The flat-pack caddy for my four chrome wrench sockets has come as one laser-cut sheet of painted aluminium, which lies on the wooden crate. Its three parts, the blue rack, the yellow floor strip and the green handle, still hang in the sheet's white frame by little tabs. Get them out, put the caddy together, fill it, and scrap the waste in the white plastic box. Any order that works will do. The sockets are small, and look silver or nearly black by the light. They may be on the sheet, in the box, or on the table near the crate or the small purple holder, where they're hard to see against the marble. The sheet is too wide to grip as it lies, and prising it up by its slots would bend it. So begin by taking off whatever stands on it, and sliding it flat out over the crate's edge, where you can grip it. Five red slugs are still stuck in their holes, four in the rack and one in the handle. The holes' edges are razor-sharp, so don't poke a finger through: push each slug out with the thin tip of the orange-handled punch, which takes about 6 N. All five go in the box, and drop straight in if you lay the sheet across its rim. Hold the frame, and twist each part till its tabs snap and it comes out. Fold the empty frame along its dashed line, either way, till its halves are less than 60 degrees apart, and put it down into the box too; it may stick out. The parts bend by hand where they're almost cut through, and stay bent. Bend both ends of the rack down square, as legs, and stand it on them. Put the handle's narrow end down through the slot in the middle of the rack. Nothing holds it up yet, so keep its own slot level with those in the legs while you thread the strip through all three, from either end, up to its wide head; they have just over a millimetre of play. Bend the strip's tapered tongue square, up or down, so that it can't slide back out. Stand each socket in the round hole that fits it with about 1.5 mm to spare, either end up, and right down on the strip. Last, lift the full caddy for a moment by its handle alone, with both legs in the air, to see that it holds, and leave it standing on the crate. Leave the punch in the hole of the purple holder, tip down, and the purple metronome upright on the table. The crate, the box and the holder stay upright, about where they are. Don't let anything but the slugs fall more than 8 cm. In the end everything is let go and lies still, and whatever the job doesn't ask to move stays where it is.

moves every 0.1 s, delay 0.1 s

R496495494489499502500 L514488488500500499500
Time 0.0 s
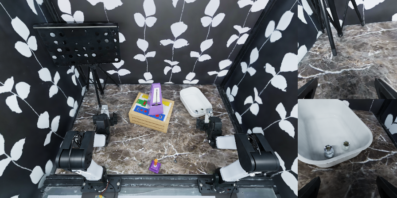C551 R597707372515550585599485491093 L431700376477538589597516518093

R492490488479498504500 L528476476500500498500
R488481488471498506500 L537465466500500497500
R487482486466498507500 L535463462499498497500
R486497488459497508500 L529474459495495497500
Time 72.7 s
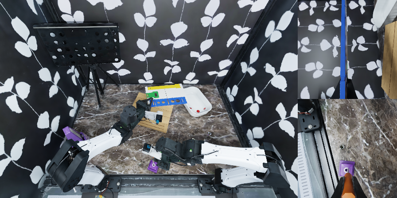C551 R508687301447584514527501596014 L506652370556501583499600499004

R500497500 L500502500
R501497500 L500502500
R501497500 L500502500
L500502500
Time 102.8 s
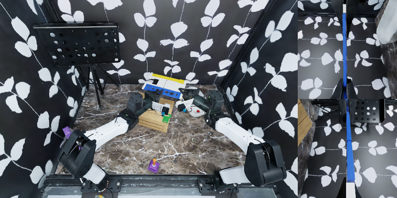C551 R544644381429502570500400503004 L519644376570502571501600496004

L504501501493501503500
R498501500 L502501501485501506500
R498501499 L501501501476501509497
R498501500 L500503499469501511497
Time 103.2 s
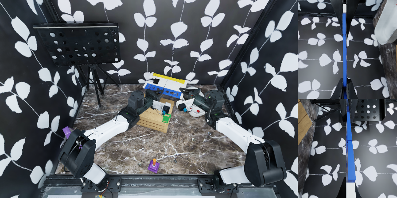C551 R545644382430502571502400504004 L520643377571508570498600490004

R496501499502499497496 L499505497464501511497
R496504498501498497496 L498507496462500511497
R495505498 L498513494460501512497
R494506497497497500496 L496515493459500513497
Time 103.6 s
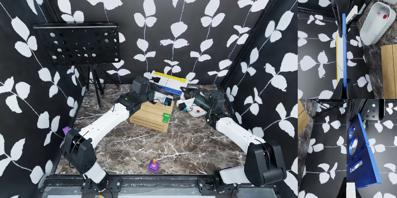C551 R545642382431501572500400501004 L521640378569532564488593466004

R494506497497497500496 L496517491459500513497
R494505496497497501496 L495518490458500513497
R494504496498496501496 L494519488468499509497
R494502496498497501496 L493519486478499506497
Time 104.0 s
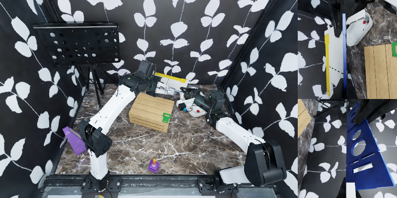C551 R546643383432502573499400502004 L522639379563563546476572435004

R494502496499496501496 L492531484486499503497
R497499498 L493539486490500502497
R500494500 L489544482492500502497
R502488501505501502496 L484545478494501503497
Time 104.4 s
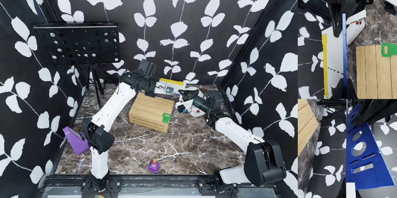C551 R543648381428507569497400508004 L519644378562567541477565427004

R504482502506502503496 L486536482494501504497
R509486506505505502496 L492517487497502502497
R511493507502506501496 L497496494
R509498506499505500496 L498492495
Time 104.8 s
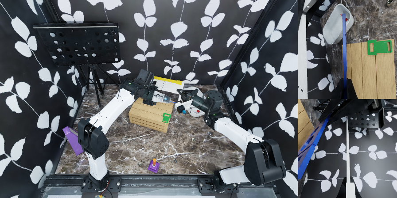C551 R541644380425501566500400502004 L517656373559572536475559423004

R508501505498505499496 L497494493
R506502504498504499496 L496494492
R504503502498502499496 L496496492
R502504501 L497498494
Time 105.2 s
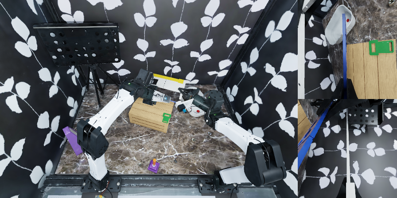C551 R543643381428501569500400501004 L516654373560571537475561425004

R501505501 L498502496
R499503500 L499504498
R499502500 L499504499
L499503499
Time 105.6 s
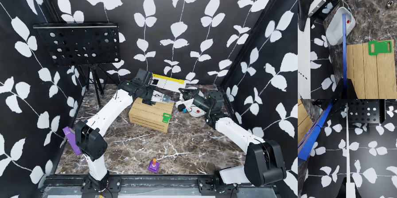C551 R543644381428502570500400503004 L516653372561570536474561425004

L499503499
L500503500
L500502500
hold
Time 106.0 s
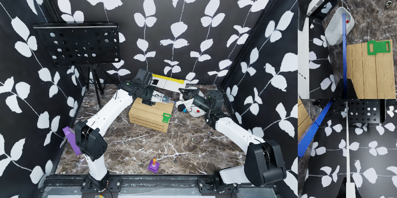C551 R543644381428503570500400503004 L516654372561571536474560424004

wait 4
L487517503506494500497
L474533505511489499497
L463542508516484499497
L462529518524481496497
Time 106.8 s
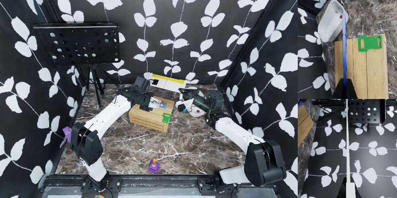C551 R543644381428503570499400503004 L510666368557574537475558422004

L466517527530481493497
L467514530532480493497
R499500500491498507496 L478510534527484493497
R499500499483496515496 L488506536523488493497
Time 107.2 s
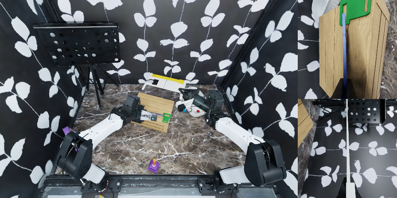C551 R543644381428502570500400503004 L498683368550566556486570430004

R498501498475494521496 L492508532516490496497
R498506498469493524496 L495512524510493498497
R497509497466492525496 L496511514505495499497
R497511497464491526497 L496511508501496500497
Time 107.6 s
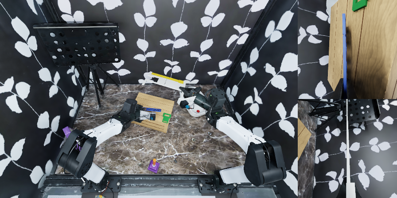C551 R544641381426501567514402516004 L496685375549554569493581441004

R496512497463491526496 L496510505499496500514
R496511497462491526496 L496511504498496501512
R496510497462491525497 L496510504498496501509
R497508496462491525496 L496508503499497501500
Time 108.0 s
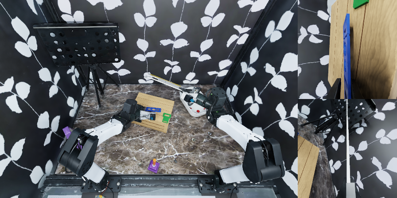C551 R543642380421501561536420549004 L496686376549552570494582443015

R497509496461491524496 L496502498
R497509496460491524496 L497496493
R496509497460491523496 L497489482
R497509497460491522496 L497482473
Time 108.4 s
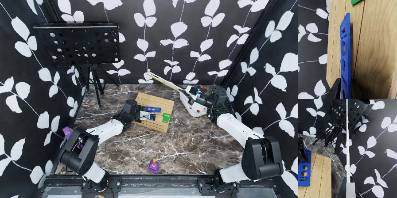C551 R543642380417501556546446570004 L495687376548553570495581442015

R497509497459491521496 L500465472502503494500
R497509496459491521496 L506450476504507488500
R497510496458491520497 L510445482505512482509
R497511496458491519496 L514446486505516478509
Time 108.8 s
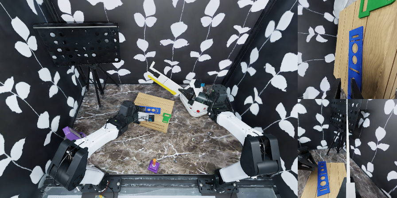C551 R542641379413501549548482586004 L494678370550549572498583445015

R498510497458491518496 L516445489506519474510
R498509496458491517496 L520437490509521471506
R498509496457491517496 L523429488512523469509
R498510496457491516496 L523424486514523469506
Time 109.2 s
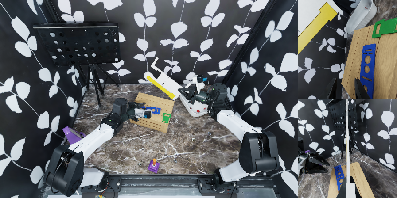C551 R542641378409501541540526588004 L497665368569531565512584447030

R498511496456491515497 L532434494512520474500
R498511496456491514496 L541447504510516480500
R498510496456491513496 L533464506507511487500
R498511496455492513497 L521472501506507492500
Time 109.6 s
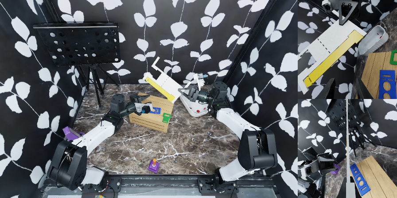C551 R541641377406501534527560575004 L505651370583508555524583450034

R498512496454492512496 L509476496506504495500
R499513496453492511496 L506479496505503497500
R499512497454491510496 L505481497505502497500
R499512497453491510497 L504482497504502498500
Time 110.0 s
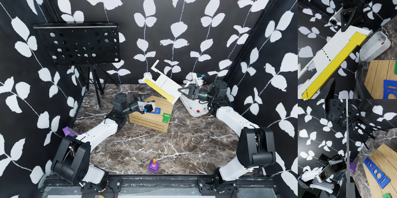C551 R541641376404500527514586549004 L508649370585504552526583451034

R499513497453491509497 L503485497504502498500
R499514496452491509497 L502490498503501499500
R499512497464493507497 L501495498
R500510498476496504497 L501497498
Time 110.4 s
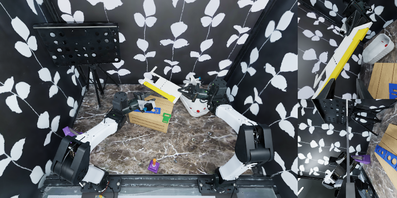C551 R540641376402500520504598518004 L508646370586501552527584453034

R500509499486497502497 L501497498
R500509499491498501497 L500498499
R501509500493499500496 L499498499
R501510501494499500497
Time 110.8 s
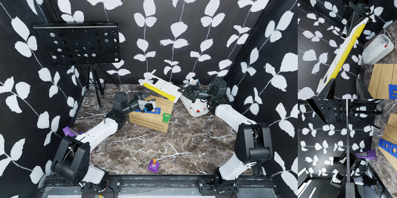C551 R540641375401499517500600502004 L509645369586501551527584453034

R501510501494500500497
R500509501495500500496
R500507500496500499497 L499501501
R500506499
